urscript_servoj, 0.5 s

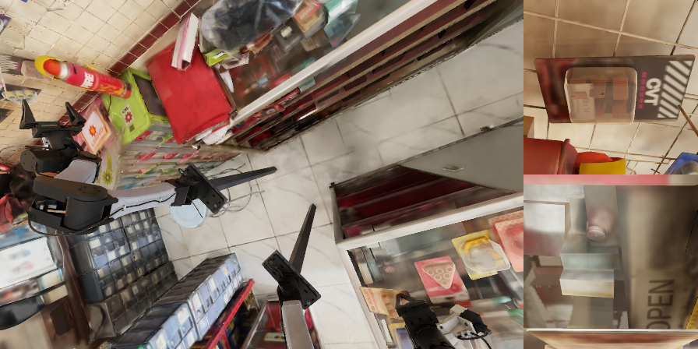R joints -42 109 86 -73 3 -19, 237 -454 74, -13 6 -99, -40 -92 0, 65. L joints 110 94 49 54 51 -110, -25 680 268, 52 85 8, -23 5 97, 91. Camera 403 -31 669, -28 17 -95, 63 -71 -31
servoj([-0.7402, 1.9069, 1.5003, -1.2801, 0.0544, -0.3245]) # right
rq_move(74) # right
servoj([1.9124, 1.6364, 0.8517, 0.9434, 0.8856, -1.9161]) # left
rq_move(3) # left

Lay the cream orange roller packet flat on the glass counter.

servoj([-0.7196, 2.0302, 1.4833, -1.1572, 0.0480, -0.2841]) # right
rq_move(91) # right
servoj([1.9124, 1.6386, 0.8517, 0.9436, 0.8844, -1.9161]) # left
rq_move(0) # left
